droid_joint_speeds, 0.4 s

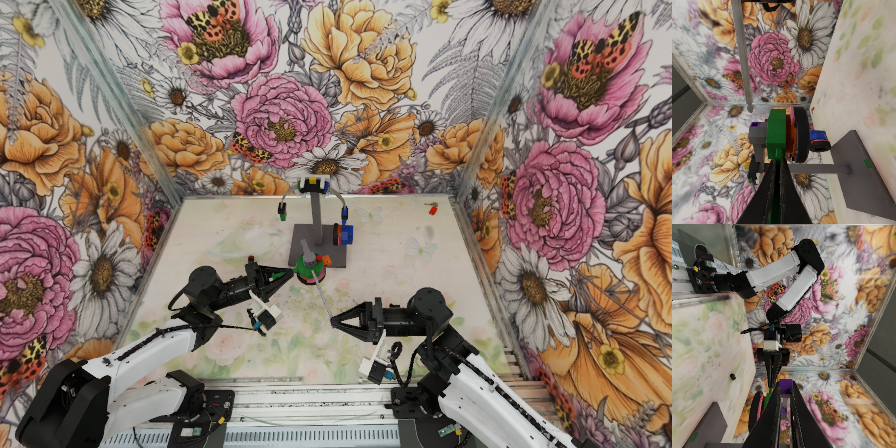R joints 35 34 25 8 -54 -90, 103 -66 281, 2 100 -1, 0 1 100, 11. L joints -26 64 24 40 43 88, 239 58 246, 36 -93 1, -1 -2 -100, 7. Camera -140 -58 887, 64 -1 -77, -1 -100 0

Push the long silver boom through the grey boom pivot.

[0.01, 0.00, -0.01, 0.02, 0.07, 0.04, 1.00, -0.03, 0.01, 0.00, 0.01, -0.03, 0.00, 1.00]
